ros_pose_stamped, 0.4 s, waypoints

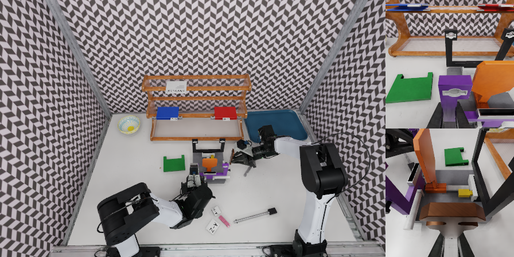R 372 -110 64, 1 87 -49, 100 -2 0, 17. L 296 71 93, 97 -1 -26, -1 -100 0, 16. Camera -104 64 875, 64 1 -77, -1 -100 -2
right_pose: {position: {x: 0.3719, y: -0.1099, z: 0.0641}, orientation: {x: -0.617, y: -0.605, z: -0.358, w: 0.353}}
right_gripper: {position: 0.0172}
left_pose: {position: {x: 0.2958, y: 0.0713, z: 0.0928}, orientation: {x: 0.793, y: -0.003, z: 0.609, w: 0.003}}
left_gripper: {position: 0.0155}

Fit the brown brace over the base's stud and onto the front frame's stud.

right_pose: {position: {x: 0.3711, y: -0.1035, z: 0.0620}, orientation: {x: -0.619, y: -0.605, z: -0.356, w: 0.352}}
right_gripper: {position: 0.0000}
left_pose: {position: {x: 0.2958, y: 0.0713, z: 0.0926}, orientation: {x: 0.793, y: -0.004, z: 0.609, w: 0.003}}
left_gripper: {position: 0.0000}
